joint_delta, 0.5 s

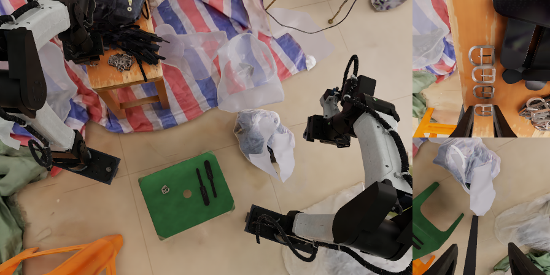R joints 0 94 65 -62 0 -10, 278 -309 462, -1 0 -100, 18 -98 0, 58. L joints 16 101 61 -50 0 -17, 286 390 412, 0 0 -100, 53 -85 0, 22. Camera -4 4 1239, 22 -2 -98, 32 -94 9

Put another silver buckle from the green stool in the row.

R500500500500500500501 L500509500500500495513
